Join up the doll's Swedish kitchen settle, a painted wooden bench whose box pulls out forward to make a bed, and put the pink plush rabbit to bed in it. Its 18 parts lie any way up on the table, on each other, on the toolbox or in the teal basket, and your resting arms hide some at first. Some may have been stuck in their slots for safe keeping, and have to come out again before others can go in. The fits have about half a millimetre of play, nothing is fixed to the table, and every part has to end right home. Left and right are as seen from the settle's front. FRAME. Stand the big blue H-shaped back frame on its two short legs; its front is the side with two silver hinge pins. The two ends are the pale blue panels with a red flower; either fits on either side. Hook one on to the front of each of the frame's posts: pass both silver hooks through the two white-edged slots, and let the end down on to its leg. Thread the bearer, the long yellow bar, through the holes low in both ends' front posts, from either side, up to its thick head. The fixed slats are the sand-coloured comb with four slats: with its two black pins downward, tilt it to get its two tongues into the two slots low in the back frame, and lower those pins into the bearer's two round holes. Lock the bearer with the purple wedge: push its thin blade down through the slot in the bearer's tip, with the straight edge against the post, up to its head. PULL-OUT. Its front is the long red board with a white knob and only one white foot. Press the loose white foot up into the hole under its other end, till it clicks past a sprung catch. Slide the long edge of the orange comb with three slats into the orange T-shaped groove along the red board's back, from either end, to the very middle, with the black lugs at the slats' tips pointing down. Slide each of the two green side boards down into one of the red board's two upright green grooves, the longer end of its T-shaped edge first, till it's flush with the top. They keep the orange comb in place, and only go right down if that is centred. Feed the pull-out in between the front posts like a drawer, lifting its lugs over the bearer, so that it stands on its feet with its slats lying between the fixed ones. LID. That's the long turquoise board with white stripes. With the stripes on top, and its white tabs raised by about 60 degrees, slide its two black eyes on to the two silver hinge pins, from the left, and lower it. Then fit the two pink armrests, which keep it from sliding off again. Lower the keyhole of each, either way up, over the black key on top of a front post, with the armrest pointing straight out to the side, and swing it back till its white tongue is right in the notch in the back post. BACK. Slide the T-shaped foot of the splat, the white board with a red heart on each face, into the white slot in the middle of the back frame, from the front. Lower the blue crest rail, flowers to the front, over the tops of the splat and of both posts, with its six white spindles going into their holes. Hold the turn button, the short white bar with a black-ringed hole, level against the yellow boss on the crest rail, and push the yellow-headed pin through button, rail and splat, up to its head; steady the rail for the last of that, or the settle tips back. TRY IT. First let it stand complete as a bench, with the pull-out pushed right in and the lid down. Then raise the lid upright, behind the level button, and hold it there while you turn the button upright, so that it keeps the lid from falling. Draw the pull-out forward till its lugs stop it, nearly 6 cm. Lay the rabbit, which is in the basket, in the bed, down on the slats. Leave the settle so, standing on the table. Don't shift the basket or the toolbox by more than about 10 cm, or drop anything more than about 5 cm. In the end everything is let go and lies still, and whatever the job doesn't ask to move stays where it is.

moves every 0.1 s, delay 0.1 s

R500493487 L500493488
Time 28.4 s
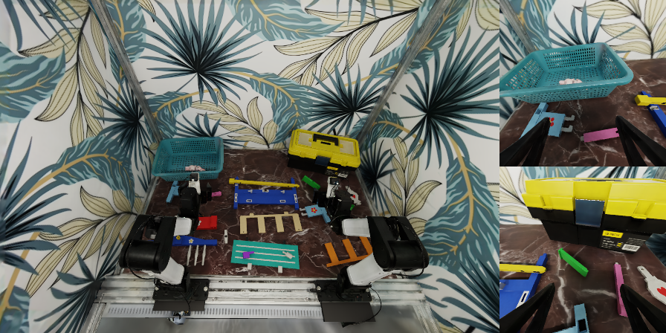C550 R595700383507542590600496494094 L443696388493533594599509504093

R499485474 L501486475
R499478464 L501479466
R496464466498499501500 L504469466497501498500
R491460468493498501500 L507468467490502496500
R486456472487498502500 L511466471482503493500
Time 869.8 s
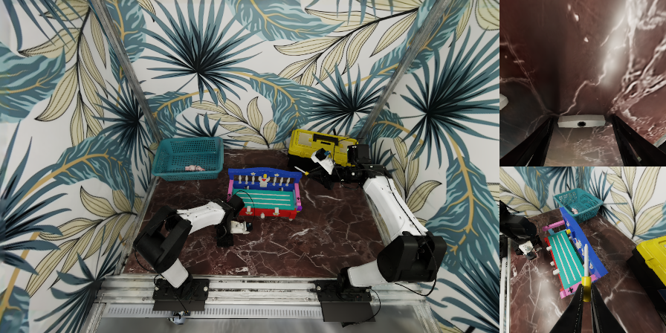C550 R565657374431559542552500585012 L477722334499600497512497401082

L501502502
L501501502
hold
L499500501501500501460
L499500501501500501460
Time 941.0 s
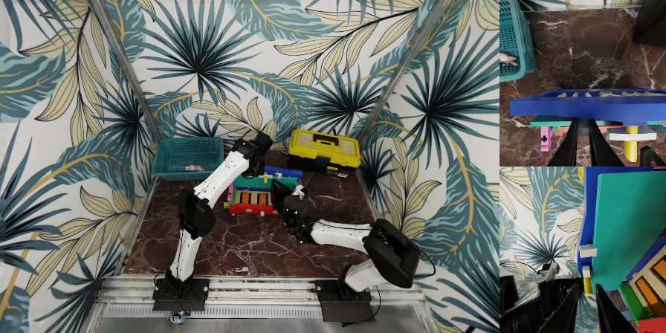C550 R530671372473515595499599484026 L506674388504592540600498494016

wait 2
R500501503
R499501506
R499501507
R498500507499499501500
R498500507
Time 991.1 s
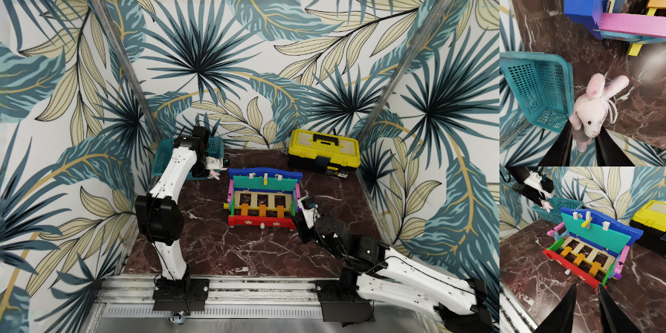C550 R546664333459552575588499548032 L454675387497596529510529405028

L529489475506495499500
L529490475506495499500
L530490475506494499500
L530490476507494499500
L519491484506494499500
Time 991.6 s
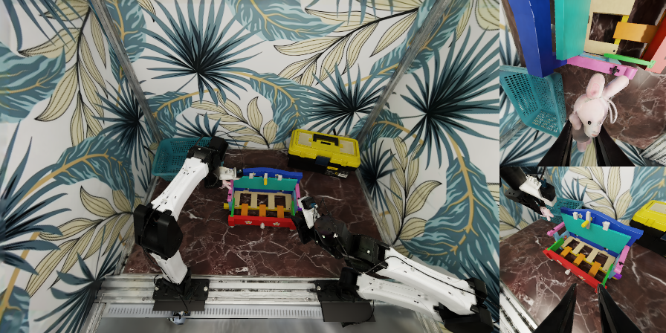C550 R546664333459552575588499548032 L468675375496596529511529405028

L519493485506494499500
L522494485506494499500
L528497480505494499500
L522494485505496498500
L520498488505495498500
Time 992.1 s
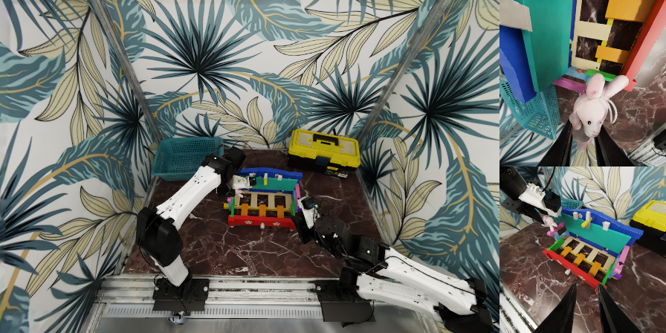C550 R546664333459552575588499548032 L481677366496596529512530405028

L521503489505494499500
L526506488505494499500
L532514492505496498500
L529522499505494498500
L527530503504494499500
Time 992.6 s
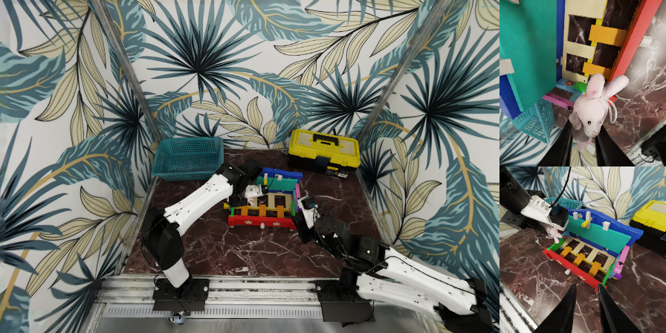C550 R546664333459552575588499548032 L491680359496595530515531406028

L523532509504495499500
L519527513505496498500
L513522516506496498500
L511517516506497498500
L509514515505498498500
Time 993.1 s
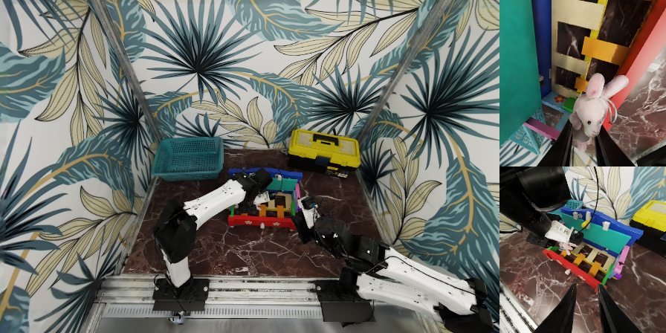C550 R546664333459552575588499548032 L498693360494595530518530407028

L506512513504498498500
L504510512504499499500
L502508511504499499500
L501508511503499499500
L500508511503499500500
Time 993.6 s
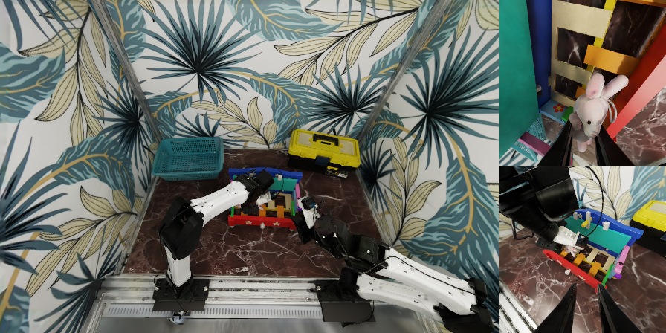C550 R546664333459552575588499548032 L501697362495595531520532407028

L500509511
L498507510
L497504508
L497501507
L497500507
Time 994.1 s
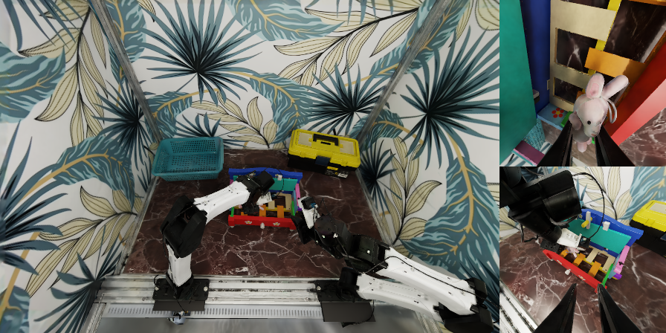C550 R546664333459552575588499548032 L501700364495595531520532407028

L497500506
L497500506
L498500505
L499500504
L500499502
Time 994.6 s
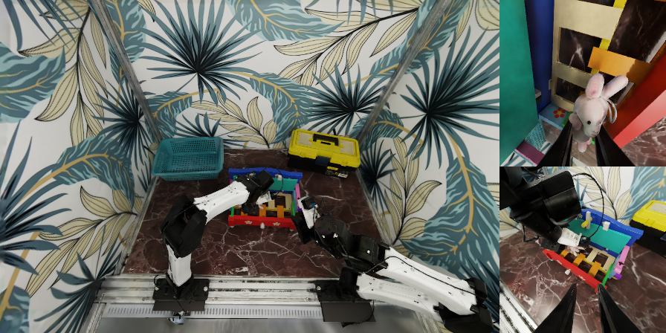C550 R546664333459552575588499548032 L501700365495594533521533408028

hold
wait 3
L499503501
L499506502
L499507503
L500508504
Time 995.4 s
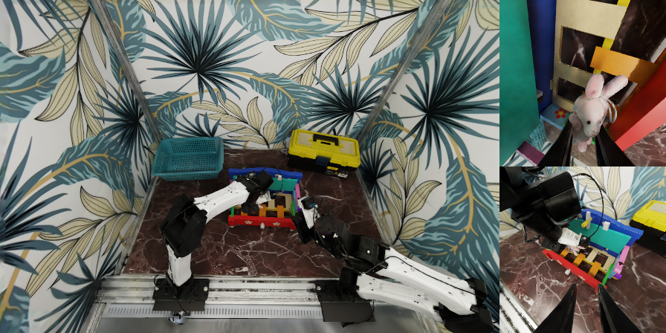C550 R546664333459552575588499548032 L500701366494594534520534408028

L501509504
L501508503
L501508503
L501508504
L501508504501500499500
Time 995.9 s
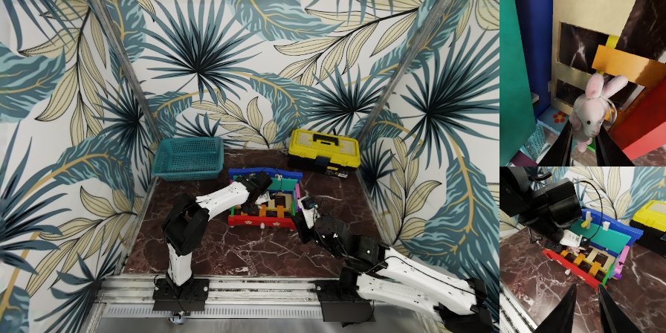C550 R546664333459552575588499548032 L500703367494594534520534408028

L501509504
L502509504
L502507505
L502507504
L501508503
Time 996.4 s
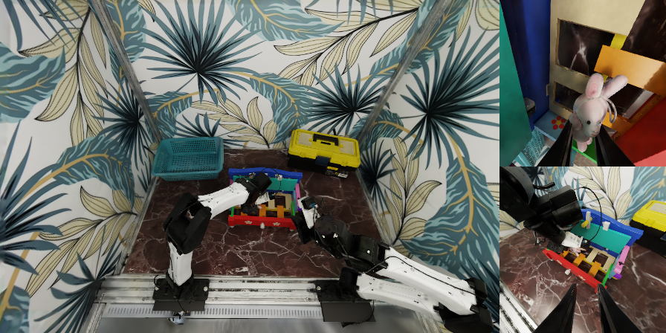C550 R546664333459552575588499548032 L500706368494594534521535409028

L502508503
L502508503
L502507502
L501506501
L501505500
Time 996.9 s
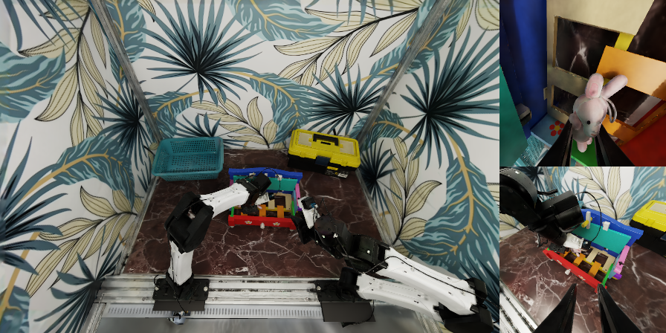C550 R546664333459552575588499548032 L500709369494594535521535409028

L501504500
L501505500
L501505500
L501505500
L501505500
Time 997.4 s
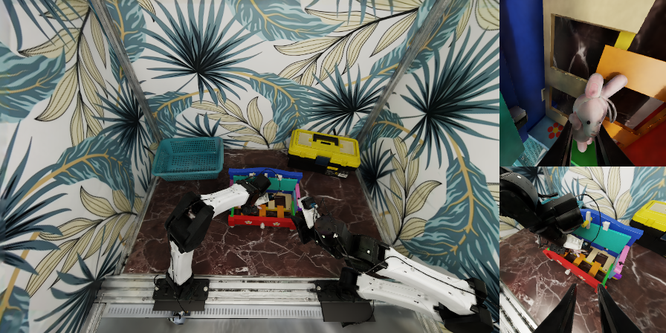C550 R546664333459552575588499548032 L500710369495594535521535409028

L501504500
L501503500
L501503500
L501503500
L501502500
L501502500
